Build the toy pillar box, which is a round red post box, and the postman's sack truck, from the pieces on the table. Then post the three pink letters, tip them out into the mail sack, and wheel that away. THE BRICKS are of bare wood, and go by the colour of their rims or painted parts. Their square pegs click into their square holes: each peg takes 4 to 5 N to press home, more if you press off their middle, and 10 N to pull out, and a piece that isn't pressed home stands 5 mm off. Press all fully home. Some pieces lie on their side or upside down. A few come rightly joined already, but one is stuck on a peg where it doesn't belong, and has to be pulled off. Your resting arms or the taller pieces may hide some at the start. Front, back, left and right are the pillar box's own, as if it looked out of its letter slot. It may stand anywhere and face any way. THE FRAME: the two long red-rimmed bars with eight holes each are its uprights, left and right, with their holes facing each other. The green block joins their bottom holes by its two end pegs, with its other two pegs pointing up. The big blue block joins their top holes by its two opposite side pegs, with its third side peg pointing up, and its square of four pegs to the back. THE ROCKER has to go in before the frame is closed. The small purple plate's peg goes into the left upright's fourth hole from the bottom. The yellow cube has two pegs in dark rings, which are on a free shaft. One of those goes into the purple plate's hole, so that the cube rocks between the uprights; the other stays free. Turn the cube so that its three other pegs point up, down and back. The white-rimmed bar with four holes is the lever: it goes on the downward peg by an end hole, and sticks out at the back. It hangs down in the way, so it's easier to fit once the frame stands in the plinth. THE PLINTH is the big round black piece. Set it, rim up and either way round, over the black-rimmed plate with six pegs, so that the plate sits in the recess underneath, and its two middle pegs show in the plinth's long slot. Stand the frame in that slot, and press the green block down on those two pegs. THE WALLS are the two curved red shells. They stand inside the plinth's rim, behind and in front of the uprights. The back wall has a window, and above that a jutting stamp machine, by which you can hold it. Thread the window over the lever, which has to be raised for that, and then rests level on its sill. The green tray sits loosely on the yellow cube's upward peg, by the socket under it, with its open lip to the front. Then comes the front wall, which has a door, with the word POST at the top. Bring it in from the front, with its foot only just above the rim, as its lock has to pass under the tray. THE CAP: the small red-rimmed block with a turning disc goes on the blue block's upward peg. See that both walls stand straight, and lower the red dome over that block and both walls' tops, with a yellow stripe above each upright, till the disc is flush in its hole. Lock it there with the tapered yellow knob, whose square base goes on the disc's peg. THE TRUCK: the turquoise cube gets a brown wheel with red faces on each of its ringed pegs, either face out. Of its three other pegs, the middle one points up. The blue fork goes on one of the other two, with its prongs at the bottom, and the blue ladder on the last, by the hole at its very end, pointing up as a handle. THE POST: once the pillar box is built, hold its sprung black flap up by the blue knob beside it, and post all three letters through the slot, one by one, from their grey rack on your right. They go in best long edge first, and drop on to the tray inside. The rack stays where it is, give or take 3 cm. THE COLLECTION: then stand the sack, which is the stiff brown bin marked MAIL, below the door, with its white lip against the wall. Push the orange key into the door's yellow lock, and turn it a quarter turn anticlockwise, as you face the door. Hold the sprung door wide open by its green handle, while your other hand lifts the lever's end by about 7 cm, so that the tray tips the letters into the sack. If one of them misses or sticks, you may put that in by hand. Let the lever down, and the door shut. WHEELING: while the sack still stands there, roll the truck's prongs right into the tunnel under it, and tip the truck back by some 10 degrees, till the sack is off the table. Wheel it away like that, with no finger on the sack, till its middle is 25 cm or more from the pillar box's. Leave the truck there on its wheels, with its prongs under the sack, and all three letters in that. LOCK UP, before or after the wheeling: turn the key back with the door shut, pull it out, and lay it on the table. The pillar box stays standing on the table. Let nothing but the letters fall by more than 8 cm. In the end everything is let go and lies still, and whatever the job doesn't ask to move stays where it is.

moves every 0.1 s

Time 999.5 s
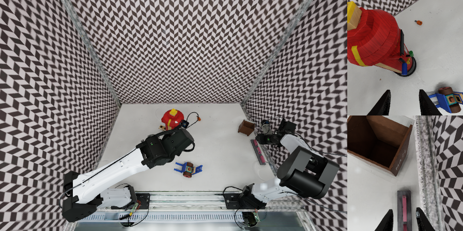C551 R642684346507587550600493498033 L502636321518569570586524455039

R502510492499501506500 L498519507
R499508491499500505500 L498516508
R496508490499499505500 L498514508
R493508489498498504500 L499514507
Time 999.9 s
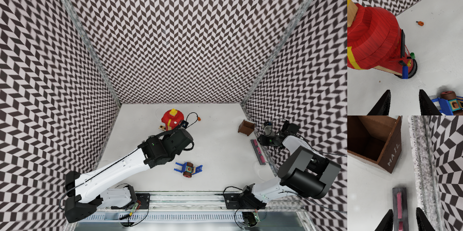C551 R644685344506587550600496495033 L502639324518568571587524456039

R491506490498498504500 L499515506498500503500
R491504491499497503500 L499516505498500503500
R492502491499497502500 L499517504497500504500
R492500491499497502500 L499518503497501504500
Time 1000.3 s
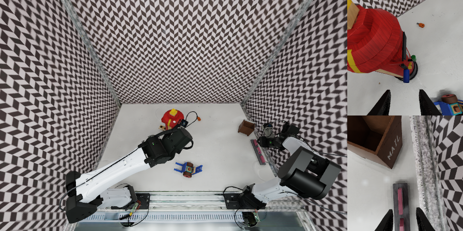C551 R644686342505587549600497495033 L502639325518567572587523457039

R493499493500497502500 L499516502497501504500
R492500494500498502500 L499517501497501505500
R492502495499498503500 L499516500497501505500
R492502496499498503500 L499516500497500505500
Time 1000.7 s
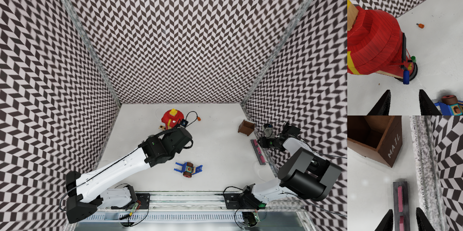C551 R644686341505587549600497495033 L502639326519567572587523456039

R493501497499498502500 L498516500497500505500
R493501497499498502500 L498516500496500505500
R493501497499498502500 L498516500496500505500
R493501497499498502500 L498516500497500505500
R493501497499498502500 L498516500497500505500
R494501497499498502500 L498516500497500505500
R495501497 L498516500497500505500
R496501497 L498516500496500505500
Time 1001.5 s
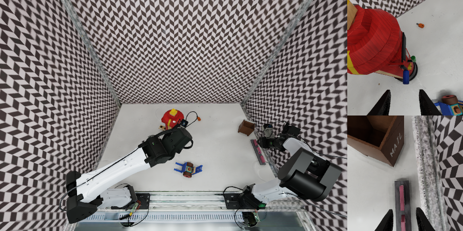C551 R643686341504587549600497496033 L502640325519567572587523456039

R497501498 L498515500497500505500
R497501498 L498511500497500504500
R497501498 L498509499498500503500
R497501498 L498508499498500503500
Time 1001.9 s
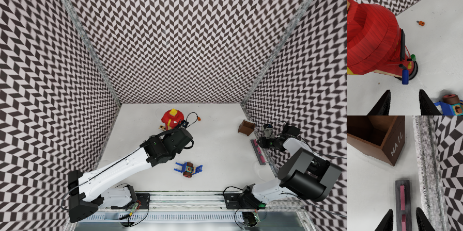C551 R642686341504587549600498496033 L502641326518568571587524456039

R498501499 L498508499498500503500
R498501499 L498507500498500503500
R498501499 L498507499498500503500
R498501499 L498507499498500503500
L498507499498500503500
L498507500498500503500
L498507500498500503500
L498507499498500502500
L498506499
L498506499
L498505499
L499505501
L500504503500500501500
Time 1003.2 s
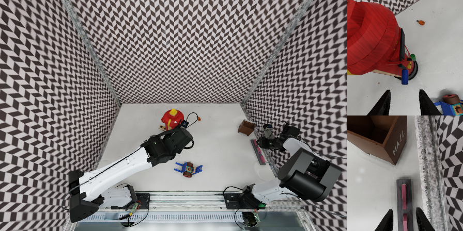C551 R642686340503587548600498497033 L502642326517568571587524456039

L500509505499501501500
L501513507499502502500
L502515509
L504513509
